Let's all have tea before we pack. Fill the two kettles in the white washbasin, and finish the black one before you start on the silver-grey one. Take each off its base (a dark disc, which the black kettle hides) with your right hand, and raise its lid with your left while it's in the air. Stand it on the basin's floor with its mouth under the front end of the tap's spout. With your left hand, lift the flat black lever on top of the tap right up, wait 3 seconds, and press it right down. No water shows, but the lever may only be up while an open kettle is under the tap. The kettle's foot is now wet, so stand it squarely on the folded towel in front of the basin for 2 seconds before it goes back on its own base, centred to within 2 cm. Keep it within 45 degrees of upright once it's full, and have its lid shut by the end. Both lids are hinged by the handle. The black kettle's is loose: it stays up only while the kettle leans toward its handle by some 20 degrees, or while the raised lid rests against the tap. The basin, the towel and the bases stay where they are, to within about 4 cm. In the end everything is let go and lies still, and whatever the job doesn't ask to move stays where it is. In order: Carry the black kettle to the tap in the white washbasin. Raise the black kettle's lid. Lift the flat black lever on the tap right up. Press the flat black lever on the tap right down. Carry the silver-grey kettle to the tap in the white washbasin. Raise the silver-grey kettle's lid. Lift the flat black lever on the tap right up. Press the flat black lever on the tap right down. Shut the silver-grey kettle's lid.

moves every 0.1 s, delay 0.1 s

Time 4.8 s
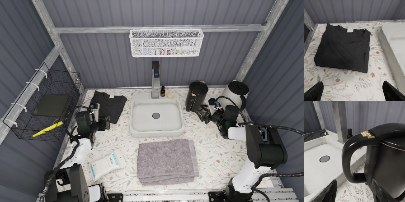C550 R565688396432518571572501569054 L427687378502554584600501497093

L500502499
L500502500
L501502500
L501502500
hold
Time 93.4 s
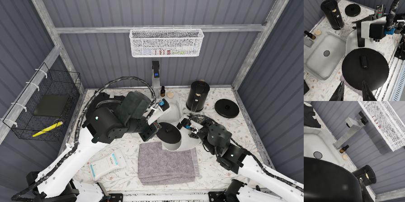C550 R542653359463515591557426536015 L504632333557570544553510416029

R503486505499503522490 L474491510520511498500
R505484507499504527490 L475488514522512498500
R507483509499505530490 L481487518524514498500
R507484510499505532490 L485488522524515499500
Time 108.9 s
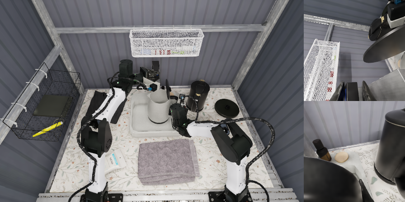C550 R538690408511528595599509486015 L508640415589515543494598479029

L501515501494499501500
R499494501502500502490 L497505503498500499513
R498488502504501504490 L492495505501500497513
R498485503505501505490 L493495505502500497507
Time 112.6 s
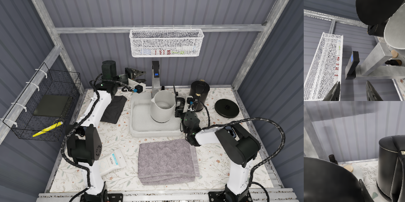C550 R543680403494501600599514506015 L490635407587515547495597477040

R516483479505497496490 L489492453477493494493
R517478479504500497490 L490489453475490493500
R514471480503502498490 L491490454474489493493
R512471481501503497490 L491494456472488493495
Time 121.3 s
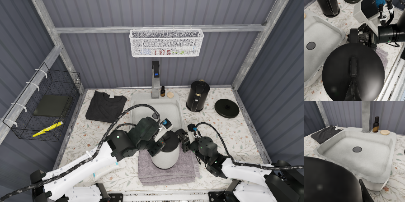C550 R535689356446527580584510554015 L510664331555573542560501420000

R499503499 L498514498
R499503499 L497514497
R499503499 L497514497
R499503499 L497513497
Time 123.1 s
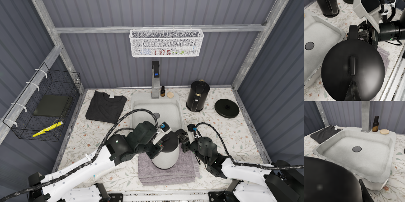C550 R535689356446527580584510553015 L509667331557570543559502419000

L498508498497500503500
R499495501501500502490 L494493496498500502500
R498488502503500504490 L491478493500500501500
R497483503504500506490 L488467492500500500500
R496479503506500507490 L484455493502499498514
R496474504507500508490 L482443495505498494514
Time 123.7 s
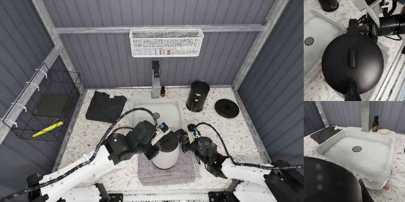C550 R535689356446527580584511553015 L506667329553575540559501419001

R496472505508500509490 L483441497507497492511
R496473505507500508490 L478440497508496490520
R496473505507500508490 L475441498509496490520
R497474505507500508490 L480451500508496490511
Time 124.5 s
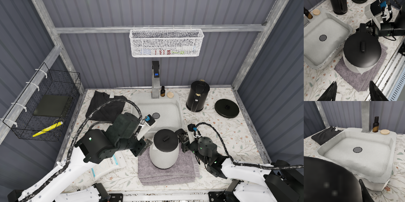C550 R534688356446525580584512553015 L493650327552573545565501424052

R497479504506500506490 L490458499509499490517
R498484503504500504490 L492461499509499491517
R498486502504500503490 L493461500509499491509
R498487502503500503490 L494461500509499491500
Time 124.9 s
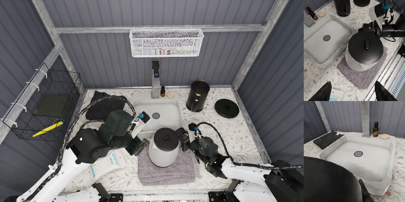C550 R534686356445522581584513553015 L490646327552572546566500425069

R498487502503500503490 L494462500509499491500
R498487502503500503490 L495462500510499491500
R498489502503500503490 L495462500510499491500
R499493501 L495463500510499491500
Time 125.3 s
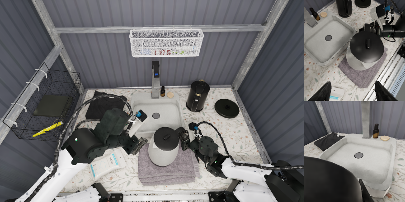C550 R533684357445520581583513553015 L488644327552572547567500426069

R500496500 L497465501510500491500
R500497500 L499467500510500491500
R500497500 L500469500509500492500
R500497500 L501469501509500492500
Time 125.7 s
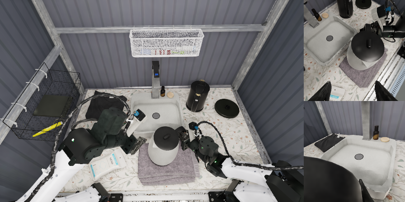C550 R533683357445519581583513554015 L487643327552571548568500426069

R500497500 L501469501509500492500
R500497500 L501469501509500491500
R500497501 L501473501509500492500
R500497501 L502481502507500494500
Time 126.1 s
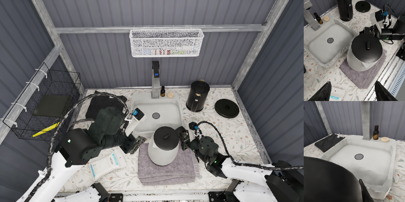C550 R533683357445519581583514554015 L486639326554568550567500426069

R500497501 L503488503504500496500
R500497500 L503495504
R500497500 L502499503
R500497500 L502501502
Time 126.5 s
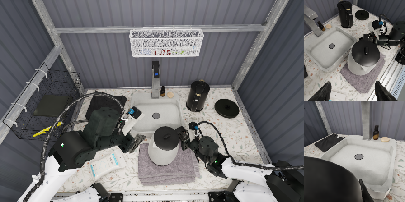C550 R533683357445519581583514554015 L487635326557562553567501426069

R500497501 L501502502
R500497501 L501502501
R500497501
R500497500
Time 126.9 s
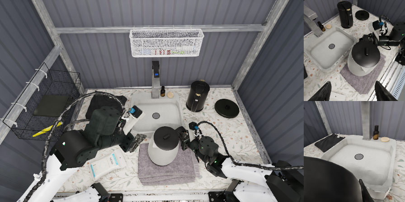C550 R533683357445519581583514554015 L487635327557563553568501426069

R500497500
R496484501500499499490
R493470502499497497490
R501452506497501495490
R510441508495504493490
R527463507494509492490
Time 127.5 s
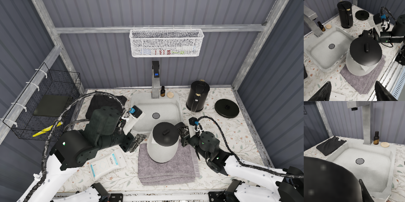C550 R532671358445518581583514554015 L487635327557563553568501426069

R542494507492514491490
R550523506489517489490
R536535504488513488490
R537531503490513491490
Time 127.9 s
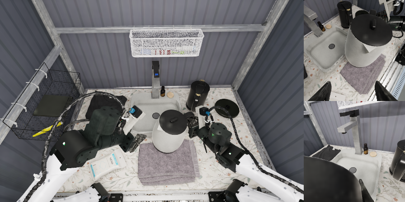C550 R542659361455518587589514543015 L487635327557563553568501426069

R540523503493514494490
R548518503495516496490
R537515502496513496490
R536516502496513497490
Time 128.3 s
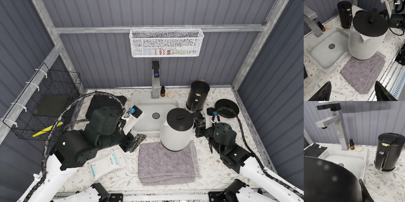C550 R554661363468522592595512530015 L487635327557563553568501426069

R538518503495514497490
R545520504494516497490
R536518503495512497490
R536517502495513497490
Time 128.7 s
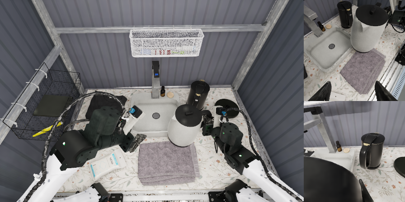C550 R566662365482522596598512516015 L487635327557563553568501426069

R537517502495513497490
R544518502495515498490
R534517501495512498490
R533517501495512498490
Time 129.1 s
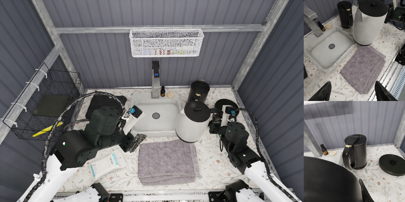C550 R578662366497523597599512501015 L487635327557563553568501426069

R535516502495512498490
R542516503495514499490
R534516502495512499490
R532517502495511499490
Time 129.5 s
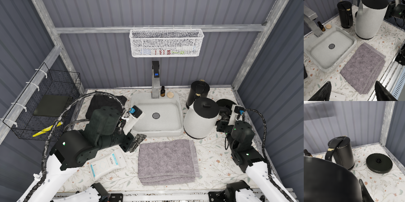C550 R590663367511523597598512486015 L487635327557563553568501426069

R533517504495512499490
R540516506495514499490
R532513505496511499490
R532507505499511499490
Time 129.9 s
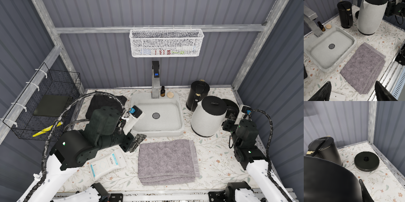C550 R601666368523527593596511473015 L487635327557563553568501426069

R535502507501512499490
R541501509501515499490
R546500512501518499490
R546495514502519499490
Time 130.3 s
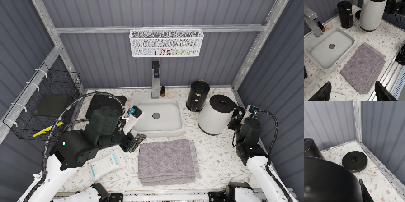C550 R612669369536530589591510460015 L487635327557563553568501426069

R540488515505517499490
R540482519507520498490
R541480523508522498490
R534482521507519498490
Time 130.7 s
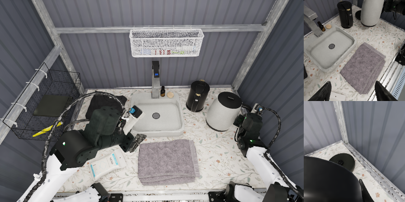C550 R624672374551532580583508444015 L487635327557563553568501426069

R534484522506522498490
R534486524506525498490
R527487521505520498490
R526489523505523498490
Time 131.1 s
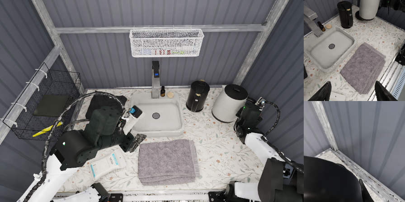C550 R633671382566530569570509429015 L487635327557563553568501426069

R523490525504525498490
R518491522504521498490
R518498521502523498490
R519506517499525498490
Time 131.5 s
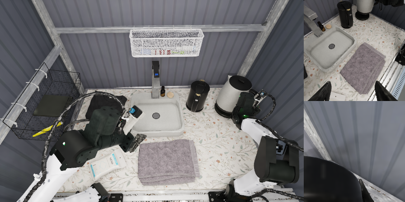C550 R639669392578527557556512418015 L487635327557563553568501426069

R517521515497523498490
R512535506497518499490
R507534493495512498490
R504532491496509498490
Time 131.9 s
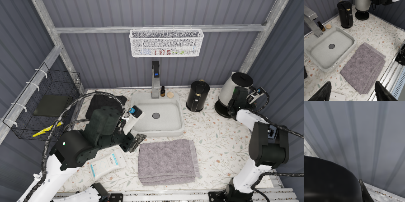C550 R643675399586527544542512410015 L487635327557563553568501426069

R503527491498507497490
R502525491499506497490
R502522491499505497490
R501521491497505498490
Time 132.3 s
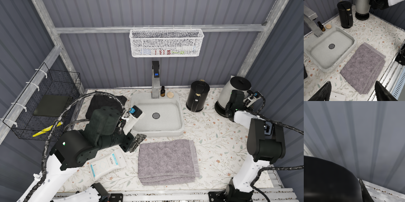C550 R644682399587527542540512409015 L487635327557563553568501426069

R501518490496505498490
R501517490495504498490
R501518489495504498490
R501518489494504498490
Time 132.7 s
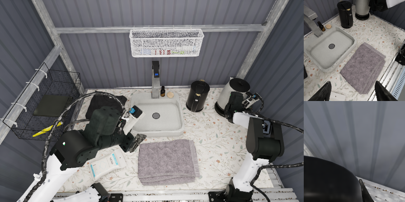C550 R644685399587527542540512409015 L487635327557563553568501426069

R500520491494504498490
R500520492494503499490
R499519493494503499490
R499516492494503499490
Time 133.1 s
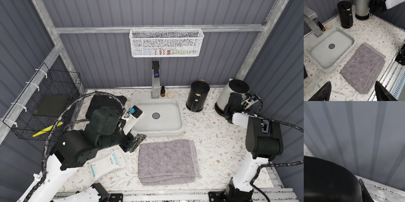C550 R644688399587528541540511409015 L487635327557563553568501426069

R499514492495503499490
R499512492495503499490
R499512492495503499490
R499512492495503499490
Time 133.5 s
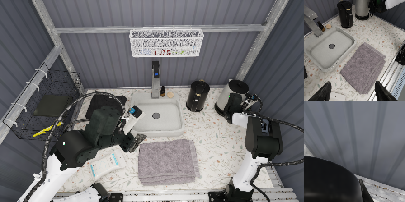C550 R644688400587528541540511409015 L487635327557563553568501426069

R499512492495502499490
R499511492495502498490
R500509492495502498490
R501509493495502499490
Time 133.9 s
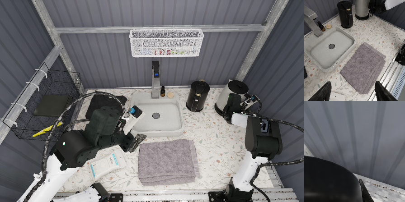C550 R643689399587528541539511409015 L487635327557563553568501426069

R502508494495502499490
R502508495495501500490
R501509496495500500490
R501508496495500500490
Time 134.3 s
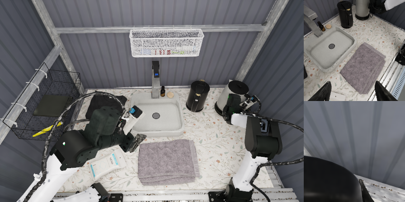C550 R643689398588527539538511408015 L487635327557563553568501426069

R501508497495500500490
R501508497495500500490
R501508497495500500490
R500508497495500500490
R499508497495500500490
R499508497495500500490
R500508497495500500490
R500508497496500500490
R500508498496499500490
R499507498496499500490
R500507498496499500490
R499507498496499500490
R498504500498499500514
R497501502499499500507
R497498503501498500525
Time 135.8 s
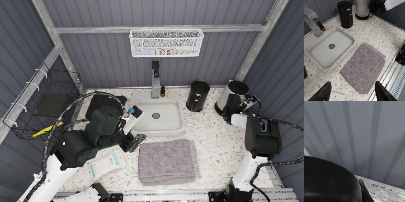C550 R643690398588527539537510408020 L487635327557563553568501426069

R498490507504498500517
R487486502504498500511
R477482498504498501500
R465478492504498501500
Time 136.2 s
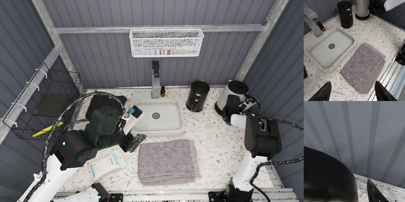C550 R642691397588527538537508407040 L487635327557563553568501426069

R459470487505498501500
R468466488508500501500
R470456487508501501511
R469452485506502501511
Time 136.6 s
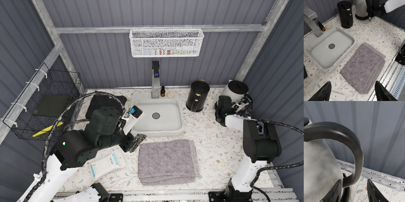C550 R631688394587528540540507409043 L487635327557563553568501426069

R466441483505501501521
R467429484505502501516
R475431484505503501518
R481439482503504500510
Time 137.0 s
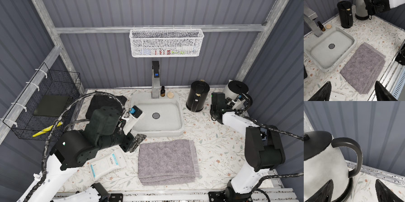C550 R620675391587527541540508409068 L487635327557563553568501426069

R489462483501503500505
R495476487
R500482490
R500480494504501501500
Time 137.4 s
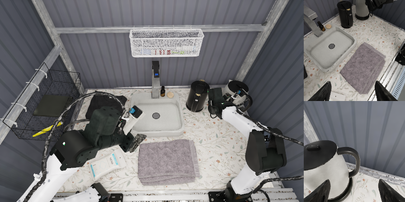C550 R616668388588527538538506408075 L487635327557563553568501426069

R500479496506501501500
R499478498506500501500
R499479499506500501500
R499483499505500501500
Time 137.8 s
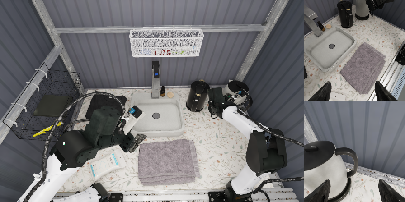C550 R616666387589527537537506407075 L487635327557563553568501426069

R499492500
hold
R499503501
R499503501
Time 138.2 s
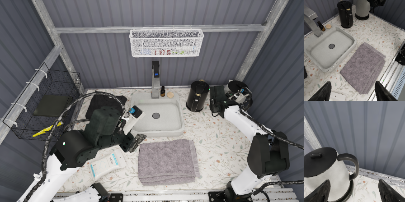C550 R616662387589526538537510408075 L487635327557563553568501426069

R499503501
R499503501
R500503501
R500503501
R500503501
R500503501
R500503501
R500503501
R500502501
R500502501
R500502501
R500502501
R500502501
R500502501
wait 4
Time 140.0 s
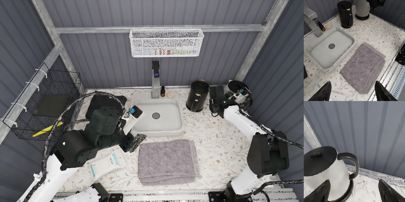C550 R616663387589526538537510408075 L487635327557563553568501426069

hold
hold
hold
hold
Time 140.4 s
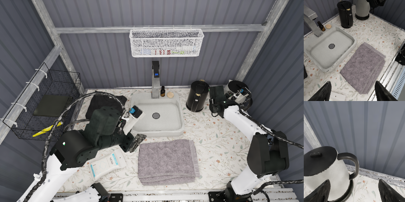C550 R616663387589526538537510408075 L487635327557563553568501426069

hold
hold
hold
hold
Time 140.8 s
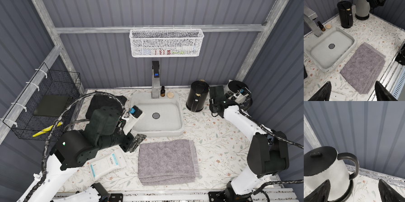C550 R616663387589526538537510408075 L487635327557563553568501426069

done
